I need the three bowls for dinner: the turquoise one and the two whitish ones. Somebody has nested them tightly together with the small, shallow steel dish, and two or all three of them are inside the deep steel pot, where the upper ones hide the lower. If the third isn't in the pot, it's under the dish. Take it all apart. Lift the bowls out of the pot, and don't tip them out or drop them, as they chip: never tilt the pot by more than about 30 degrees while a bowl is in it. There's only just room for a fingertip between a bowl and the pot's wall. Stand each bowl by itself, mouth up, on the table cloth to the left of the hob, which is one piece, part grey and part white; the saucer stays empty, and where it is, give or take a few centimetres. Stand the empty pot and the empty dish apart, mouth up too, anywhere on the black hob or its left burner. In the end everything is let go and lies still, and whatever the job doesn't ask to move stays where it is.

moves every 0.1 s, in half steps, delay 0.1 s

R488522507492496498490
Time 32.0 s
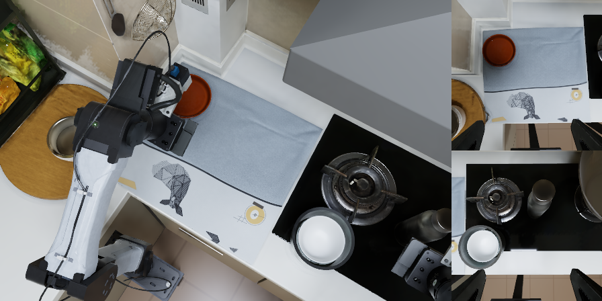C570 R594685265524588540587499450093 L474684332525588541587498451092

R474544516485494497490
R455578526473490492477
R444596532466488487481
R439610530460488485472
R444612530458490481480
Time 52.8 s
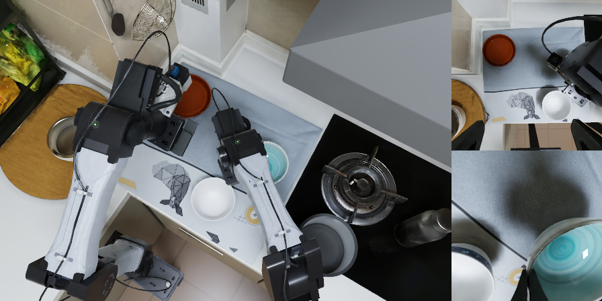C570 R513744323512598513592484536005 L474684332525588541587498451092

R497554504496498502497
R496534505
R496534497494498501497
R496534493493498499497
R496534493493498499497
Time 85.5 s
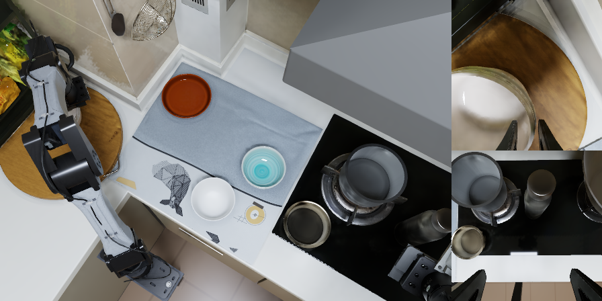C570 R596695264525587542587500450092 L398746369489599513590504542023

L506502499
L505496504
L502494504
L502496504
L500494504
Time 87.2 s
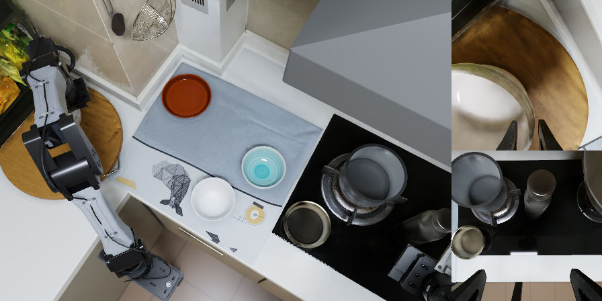C570 R596695264525587542587500450092 L399746368491599512591503542023

L501500502503500501477
L503500501501500502495
hold
hold
hold
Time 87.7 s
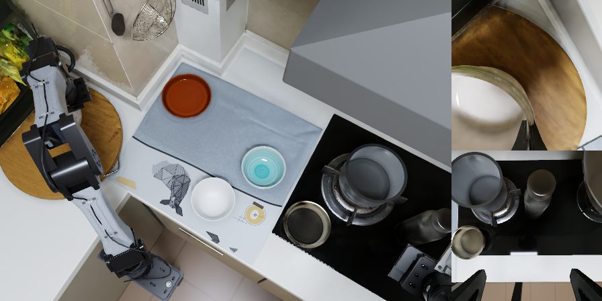C570 R596695264525587542587500450092 L399746369491599513591502542004

L494448510510500506497
L491396521519500510497
L491386521514500509497
L491384521513500507497
L498414508506500503497
L503452494498500501497
L505472493
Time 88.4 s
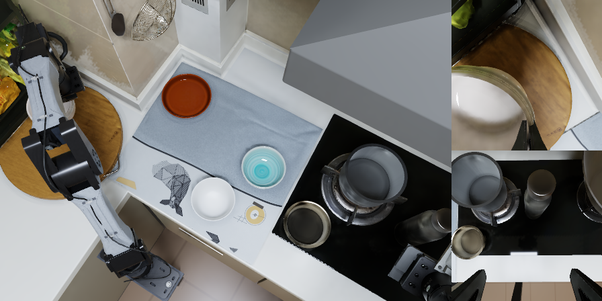C570 R596695264525587542587500450092 L399733369492599512591502542004

L501478502
L497480506
L497480506
L497480506
L497480506
L498482505
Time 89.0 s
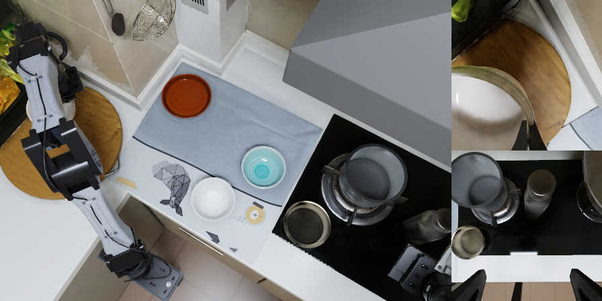C570 R596695264525587542587500450092 L399732368492599512590502543004

L499488503
L500492500
L498494501
L497494499
L497494499
L499496498
L499496498
L499496498
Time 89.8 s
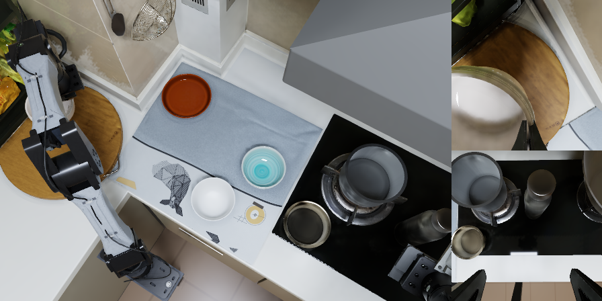C570 R596695264525587542587500450092 L399731369491599512591503542004

L499496498
L500496500
hold
L500496500
L500496500
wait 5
L534494475500510500497
L569490452500518500497
L608496422500528496497
L627508410501536493497
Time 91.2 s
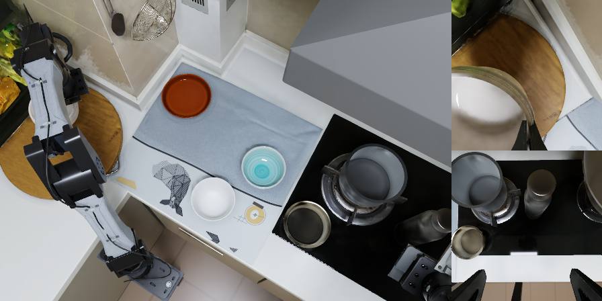C570 R596695264525587542587500450092 L408728363490598515593503537004

L630522399498540492497
L628528396494540492497
L625530399493542495497
L622530406492540498497
L628532421492542498497
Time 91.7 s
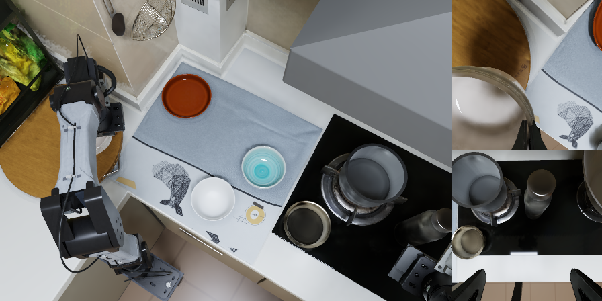C570 R596695264525587542587500450092 L434726342494598518599504511004

L634532433492542498497
L643532462490540498497
L649528486490536498497
L644538494489532501497
L638546499490528503497
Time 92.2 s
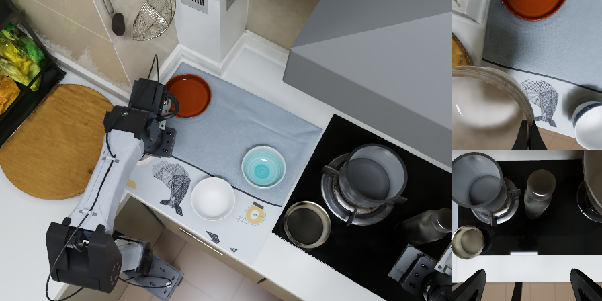C570 R596695264525587542587500450092 L466727334502598519597503476004

L590590491487516505497
L544632481484508508497
L497650472481496510497
L470650466475492513497
L481598490486494508497
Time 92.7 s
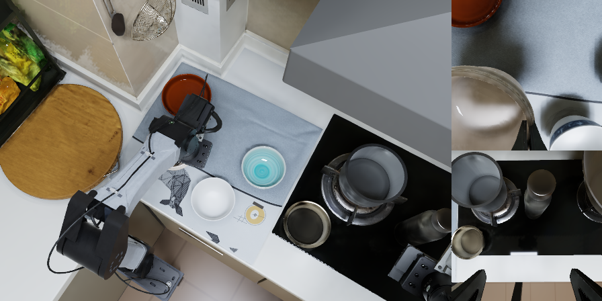C570 R596695264525587542587500450092 L479744333504598518595502468004

L494556510495496503497
L493538508495496503497
L489538497491496505497
L486538491489496506497
L487536493489496506497
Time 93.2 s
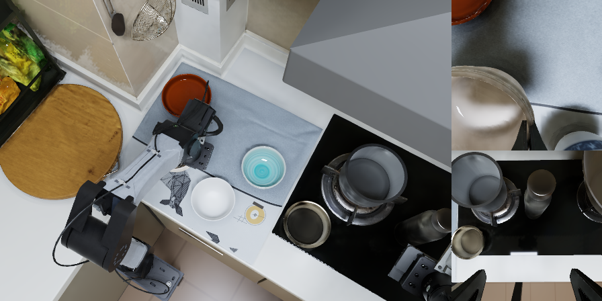C570 R596695264525587542587500450092 L480747335505598520595502468004

L486536491489498506497
L486536491489498506497
L486530491491498505497
L488522490493498504497
L494514492
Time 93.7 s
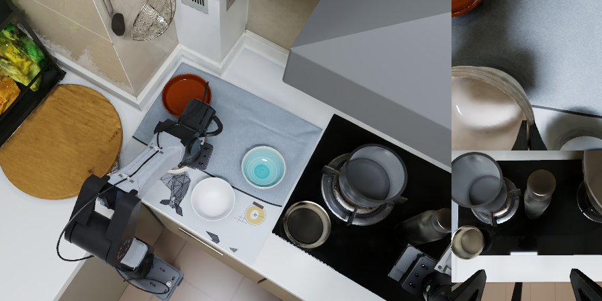C570 R596695264525587542587500450092 L479750335503599517595502470004

L495508496
L499504498
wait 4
L500502500
L500504500
L500504500502500499515
L500504500500500500515
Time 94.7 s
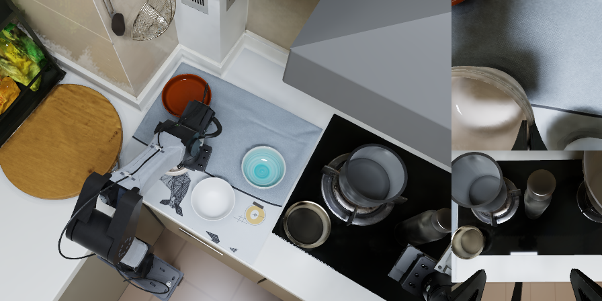C570 R596695264525587542587500450092 L479751335502599516595503470007

L506444511507500496511
L513386520516500492500
L510334510523510483520
L505304497528518476519
L479314461528532476540
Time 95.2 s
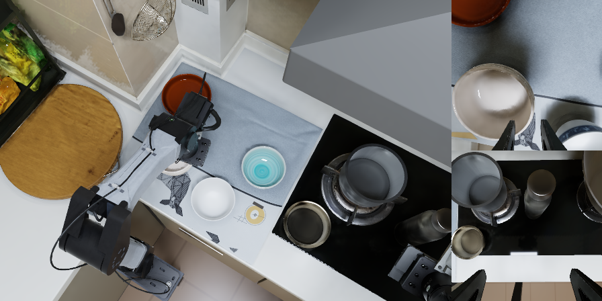C570 R596695264525587542587500450092 L477732334503597522595504469037

L469330442531544477537
L469390442517544484538
L478440450504542491521
L498480471497532495509
L512488484498524492500
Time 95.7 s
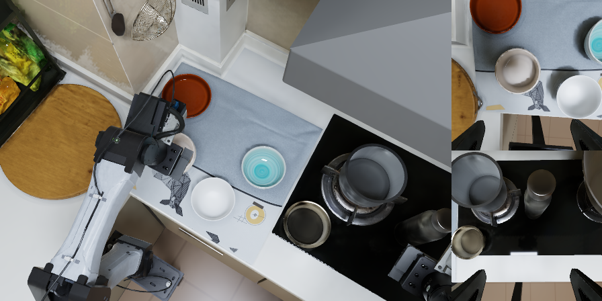C570 R596695264525587542587500450092 L467713325512595528588503453091

L518486491502516490500
L516486492502512490500
L516486492500508491500
L514486492500508491500
L513486495502506490500
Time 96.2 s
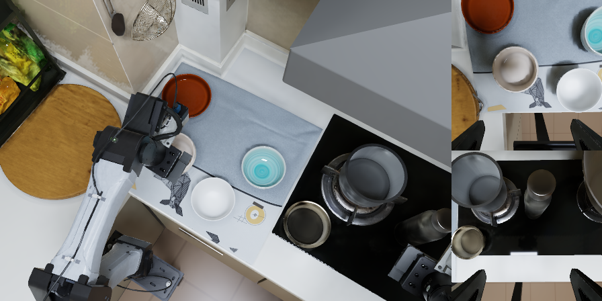C570 R596695264525587542587500450092 L468713324515595527585501448091

L511486499503504494500
L506488499
L503494501
hold
hold
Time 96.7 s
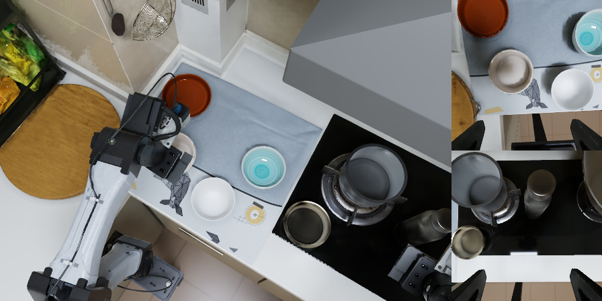C570 R596695264525587542587500450092 L469711324518594528585499447091

hold
hold
hold
hold
hold
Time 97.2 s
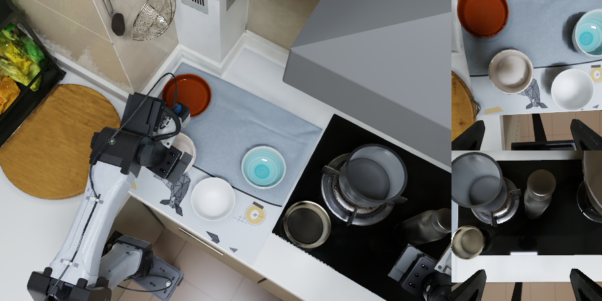C570 R596695264525587542587500450092 L469711324518594528585499447091

hold
hold
hold
hold
hold
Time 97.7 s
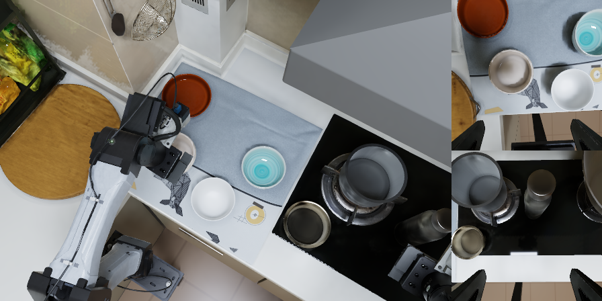C570 R596695264525587542587500450092 L469711324518594528585499447091

done
